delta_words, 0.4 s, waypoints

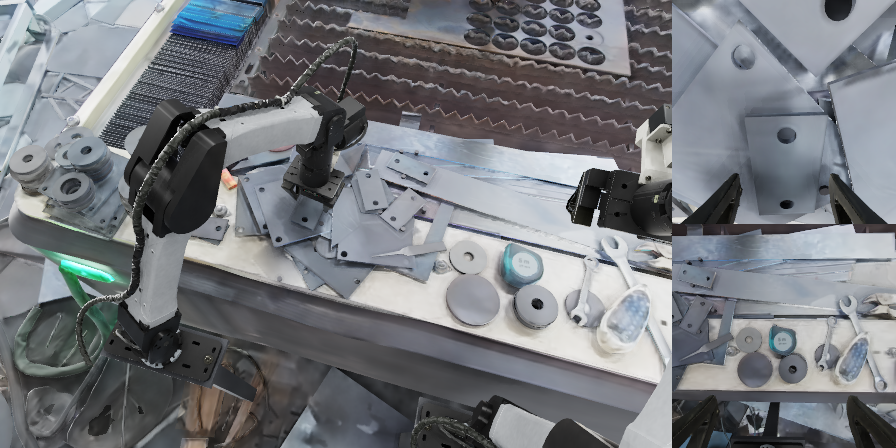R 352 449 256, 11 89 44, 97 0 -26, 93. L -48 709 431, -10 99 -3, 92 8 -39, 65. Camera 753, 0 88 47, 100 0 0

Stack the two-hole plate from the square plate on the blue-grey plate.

L left 1 down 11 near 1 tipleft 2 open 1
